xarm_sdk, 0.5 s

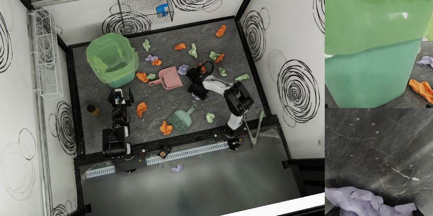R 270 -170 8, -1 0 -100, -69 -73 0, 64. L 347 268 129, 98 -13 -14, -13 -99 0, 92. Camera -103 135 1350, 24 -6 -97, -21 -98 1
right.set_servo_cartesian([270.3, -170.0, 8.1, 179.9, 0.4, -43.3])
right.set_gripper_position(595)
left.set_servo_cartesian([346.8, 268.2, 128.9, 179.6, -81.9, -7.2])
left.set_gripper_position(850)

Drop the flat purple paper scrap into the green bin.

right.set_servo_cartesian([270.3, -170.1, 8.1, 179.9, 0.4, -43.3])
right.set_gripper_position(481)
left.set_servo_cartesian([346.8, 268.2, 129.2, 179.8, -82.0, -7.3])
